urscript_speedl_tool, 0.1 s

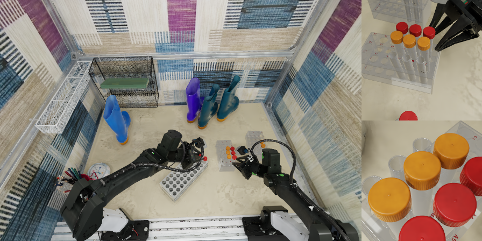R 264 795 376, -54 60 59, 72 -5 70, 30. L 76 686 352, 84 50 22, 25 1 -97, 20. Camera 887, -1 78 63, 100 1 0

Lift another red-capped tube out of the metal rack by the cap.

speedl(in_tool([0.113, -0.011, -0.092, 0.14, 0.02, -0.08]), a=5) # right
rq_move(171) # right
speedl(in_tool([0.090, -0.002, -0.053, 0.00, -0.03, 0.02]), a=5) # left
rq_move(211) # left
